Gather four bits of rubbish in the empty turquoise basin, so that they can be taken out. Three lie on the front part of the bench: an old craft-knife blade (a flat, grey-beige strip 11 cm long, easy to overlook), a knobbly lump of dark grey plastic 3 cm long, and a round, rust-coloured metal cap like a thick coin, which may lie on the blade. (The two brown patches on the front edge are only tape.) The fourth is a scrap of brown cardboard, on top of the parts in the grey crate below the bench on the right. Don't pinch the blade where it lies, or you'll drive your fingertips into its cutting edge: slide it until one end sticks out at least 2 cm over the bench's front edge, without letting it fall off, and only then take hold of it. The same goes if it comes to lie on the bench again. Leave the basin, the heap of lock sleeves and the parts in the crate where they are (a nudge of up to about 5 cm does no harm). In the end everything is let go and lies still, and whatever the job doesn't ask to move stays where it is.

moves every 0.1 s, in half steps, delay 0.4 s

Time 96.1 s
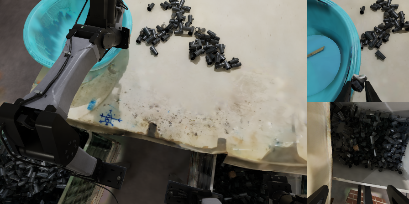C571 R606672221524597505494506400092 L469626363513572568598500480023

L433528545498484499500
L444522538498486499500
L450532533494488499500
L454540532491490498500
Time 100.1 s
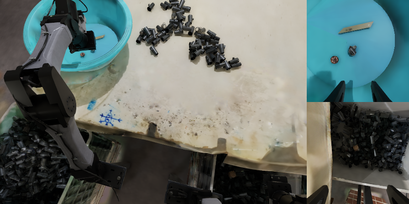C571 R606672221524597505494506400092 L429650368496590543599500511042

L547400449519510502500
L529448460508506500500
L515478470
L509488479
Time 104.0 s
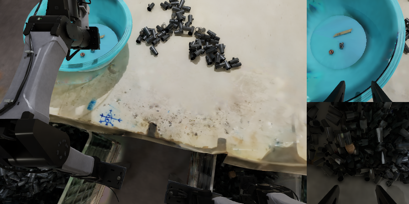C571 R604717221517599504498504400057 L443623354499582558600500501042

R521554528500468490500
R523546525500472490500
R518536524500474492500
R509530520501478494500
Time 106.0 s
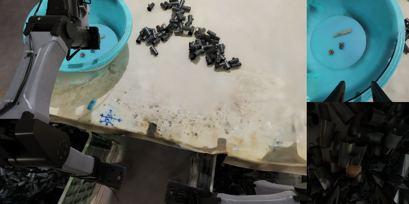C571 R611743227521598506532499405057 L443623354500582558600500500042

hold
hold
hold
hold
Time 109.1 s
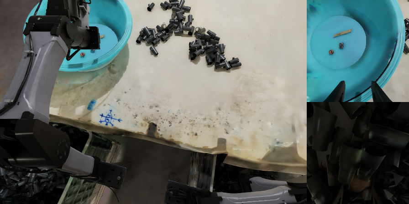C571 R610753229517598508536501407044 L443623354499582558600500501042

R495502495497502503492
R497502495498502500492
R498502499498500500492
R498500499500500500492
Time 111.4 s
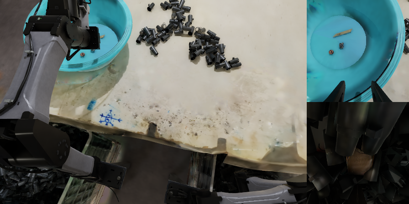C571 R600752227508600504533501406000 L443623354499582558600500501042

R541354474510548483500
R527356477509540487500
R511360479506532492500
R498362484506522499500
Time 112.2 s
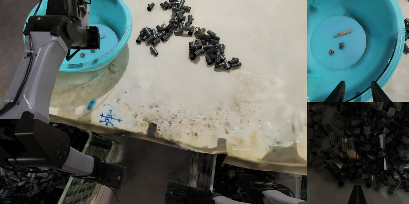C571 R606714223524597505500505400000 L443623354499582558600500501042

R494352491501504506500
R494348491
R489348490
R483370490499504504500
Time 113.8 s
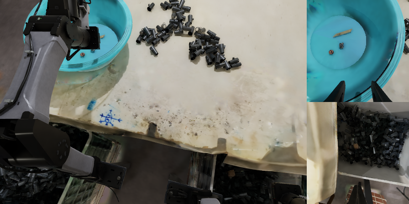C571 R606661221523597505494507400000 L443623354499582558600500501042

R502532500500500500540
R502562500500500500540
R498562500500500502540
R498582500500500502518
R506586501500500498509
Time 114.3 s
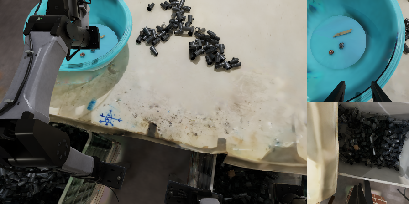C571 R606660221524597505494507400008 L443623354499582558600500501042

R506598501
R506604501
R512602499
R515596501500500492500
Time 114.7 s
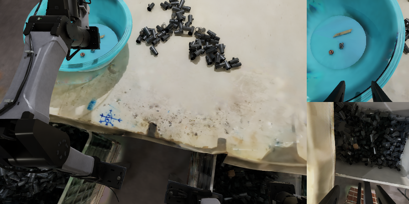C571 R605668221522597505494507400056 L443623354499582558600500501042

R515596501500500492500
R515596501500498490500
R512596499500498492500
R513596501500496492500
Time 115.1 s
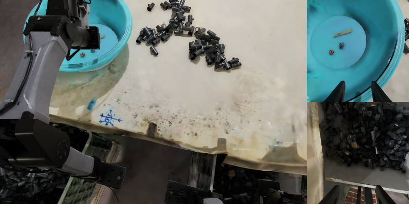C571 R603683221520598505494506400056 L443623354499582558600500501042

R517594504500496490500
R517586504500494490500
R512586507500488490500
R511588512498482490500
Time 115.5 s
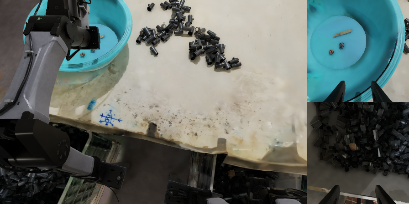C571 R604697221519598505493506400056 L443623354499582558600500501042

R512582514498480490500
R513582519498476490500
R521580526497470488500
R515580529497466488500
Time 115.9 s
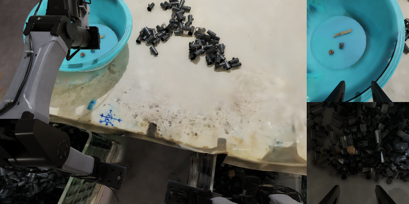C571 R605711221519598505494506400056 L443623354499582558600500501042

R510576531496464491500
R507568527496466493500
R509560527496468493500
R504552524497472495500
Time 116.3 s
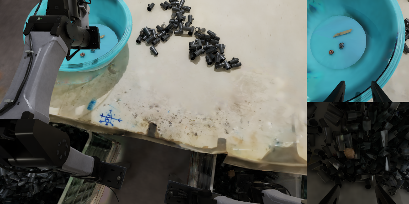C571 R606724223519598505502504400056 L443623354499582558600500501042

R495544520497476497500
R488538517498478499500
R485534514498480500500
R484532512498482500500
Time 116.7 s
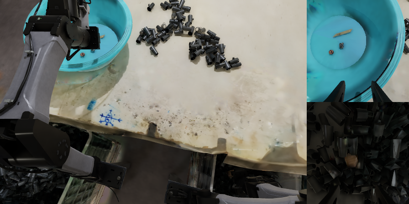C571 R608734226521598506515502401056 L443623354499582558600500501042

R482532513498482500500
R481532513499484502500
R479532515499484502500
R479528513500486502500
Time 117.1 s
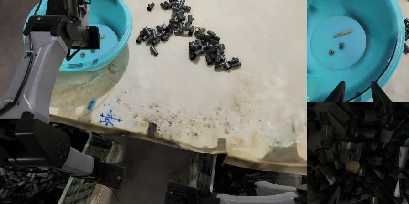C571 R610739227522597506522501402056 L443623354499582558600500501042

R476522512500488502500
R475518508500490502500
R477516508500490502500
R477516508500490502500
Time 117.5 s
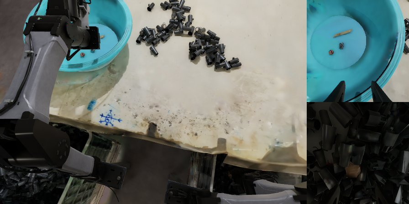C571 R611741228522597506526500403056 L443623354499582558600500501042

R475516508499490502500
R477512508499492502500
R483506506
R492502500
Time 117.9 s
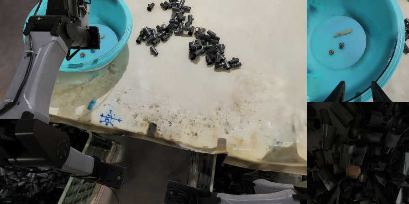C571 R611742228522597506527500404056 L443623354499582558600500501042

R493502498
R491502498
R491502498
R495500497
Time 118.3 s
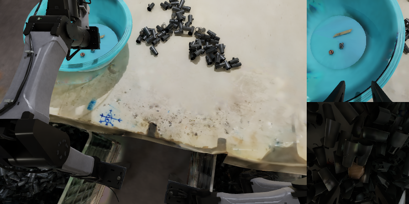C571 R610743229522597507531499405056 L443623354499582558600500501042

hold
hold
hold
hold
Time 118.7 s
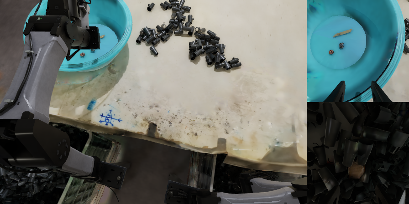C571 R609744229522597507531499405056 L443623354499582558600500501042

R494508501501502504495
R490516500499500504495
R486524501499500506500
R486526501499502506500
R499522504499502504500
R512518505
R516516506499500502500
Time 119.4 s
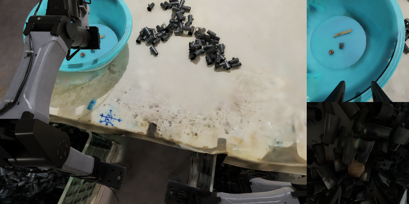C571 R607745229520598506531500405052 L443623354499582558600500501042

R512518505
R510518506
R503518503498502507500
R499516502498502509500
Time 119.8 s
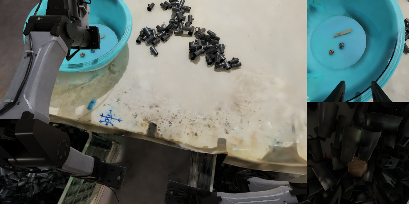C571 R606748229518598506531500405052 L443623354499582558600500501042

R497514503498502509500
R497512503498502509500
R494512501498502507500
R497512503498502507500
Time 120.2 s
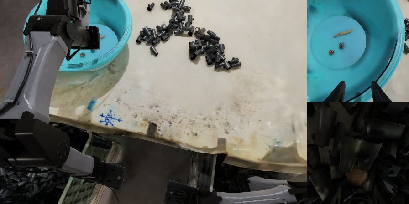C571 R608751229519598506532500405052 L443623354499582558600500501042

R497512503498502507500
R499512502498502507500
R499512502498502507500
R496510501498504507500
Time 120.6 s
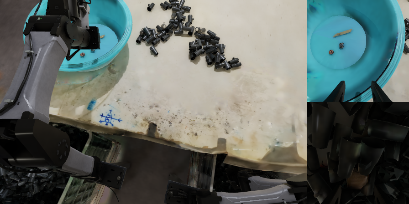C571 R608752229518598506532500405052 L443623354499582558600500501042

R494508501499504506500
R494504501499504506500
R494504501499502506500
R494504501498502507500
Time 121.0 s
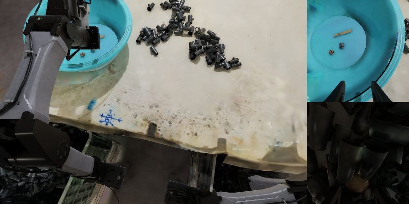C571 R609753230517598506532500405052 L443623354499582558600500501042

R494504499498502507500
R494504499499502504500
R494504499499504504500
R494504499499504504500
R494504499499504504500
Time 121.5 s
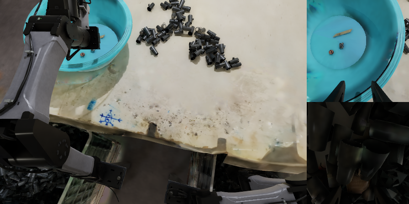C571 R609754230516598505532500405052 L443623354499582558600500501042

R494504499
R494504499
R494504499
R500502502
R505502503
R509502504
R514504505
R514504505
R512506505
R512506505500502500495
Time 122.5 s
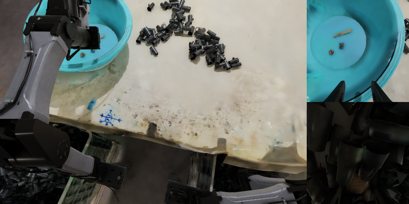C571 R609754230516599505532499405052 L443623354499582558600500501042

R512506505502502500495
R512506507502502500492
R511504510504500499492
R511504510504500499492
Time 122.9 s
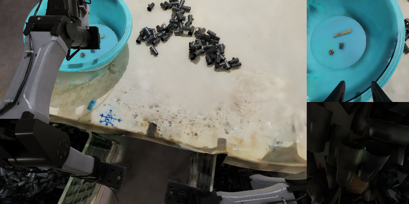C571 R609754230514599504531499405050 L443623354499582558600500501042

R511504510504500499492
R509504510504500499492
R509504510504500501492
R508504508504500501492
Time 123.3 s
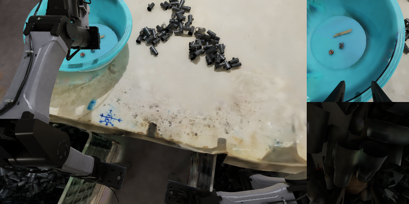C571 R609754229514599503531498405039 L443623354499582558600500501042

R508504508504500499492
R508504508504500499495
R508504508504500499495
R504496507506500499506
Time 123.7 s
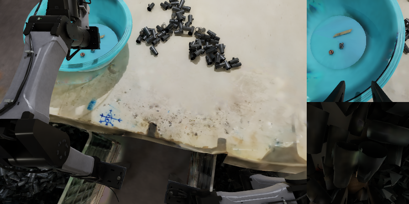C571 R610754229514599503531498405031 L443623354499582558600500501042

R501488506505500497500
R497480505505500495500
R497474505507500494500
R501464504506502492500
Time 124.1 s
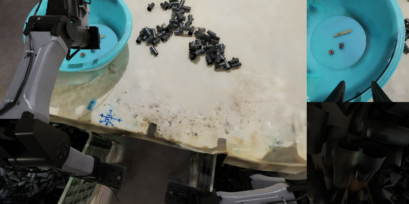C571 R610754229514599503531498405031 L443623354499582558600500501042

R518456506507504488500
R533428502510512481500
R542408496511522479500
R539380484513536478500
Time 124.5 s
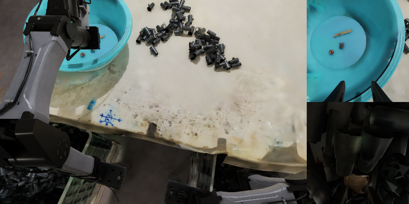C571 R605754229512599502531499405031 L443623354499582558600500501042

R539364474514546480500
R537354473514548480500
R533354475513546485500
R516360482510538491500
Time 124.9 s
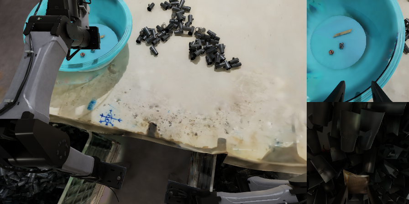C571 R601746227512599503527500404031 L443623354499582558600500501042

R496368484510530498500
R485370489507522502500
R480372493505514505500
R478368495504510507500
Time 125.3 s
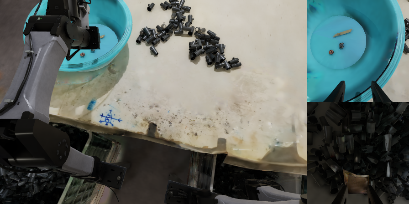C571 R606724223524597504506502400031 L443623354499582558600500501042

R472366494505508511500
R472364494503506514500
R481358496503506512500
R483356498502504510500
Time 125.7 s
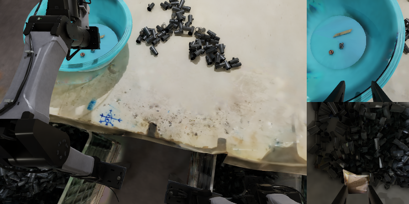C571 R608703222529596504497505400031 L443623354499582558600500501042

R479356497502504510500
R472378496502504510500
R472396496502504510500
R473436498502504510500
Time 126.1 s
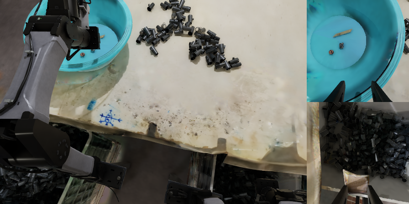C571 R608682222528596504496505400031 L443623354499582558600500501042

R479460497502504508500
R487474499
R496474499
R506472499502504493500
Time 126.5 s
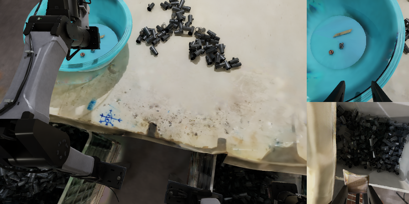C571 R607665222526597504496505400031 L443623354499582558600500501042

R510470500504504491500
R510472500504502491500
R508480500502502493500
R504492499
